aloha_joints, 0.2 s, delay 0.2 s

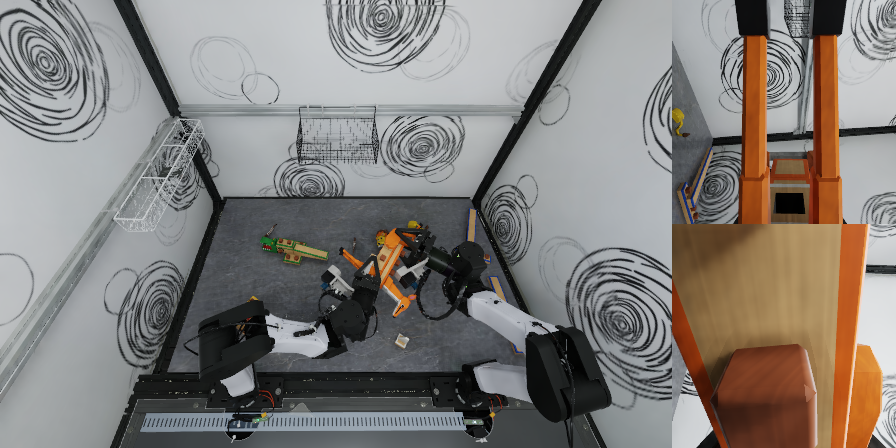R joints 12 73 32 46 -45 -89, 329 -112 267, 55 84 5, -7 -2 100, 62. L joints -71 95 41 65 -53 -80, 260 -36 255, 95 -29 12, -12 2 99, 32. Camera -126 65 886, 64 -1 -77, 0 -100 1
[-1.240, 1.653, 0.718, 1.136, -0.923, -1.396, 0.34, 0.203, 1.282, 0.563, 0.802, -0.777, -1.561, 0.67]

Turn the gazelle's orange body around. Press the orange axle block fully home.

[-1.203, 1.612, 0.677, 1.122, -0.824, -1.406, 0.19, 0.169, 1.289, 0.611, 0.730, -0.864, -1.714, 0.53]
